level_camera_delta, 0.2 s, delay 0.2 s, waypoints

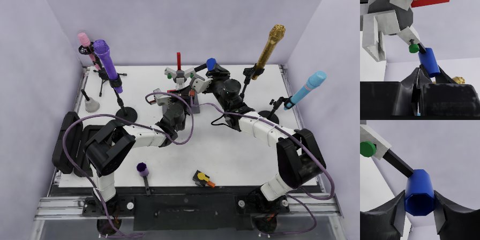R 125 658 625, -40 2 92, 35 -92 17, 41. L 41 691 575, 14 -8 99, -1 -100 -8, 0. Camera 948, -1 86 51, 100 1 0

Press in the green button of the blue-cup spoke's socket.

R488510496498498500459 L500500500500500500500
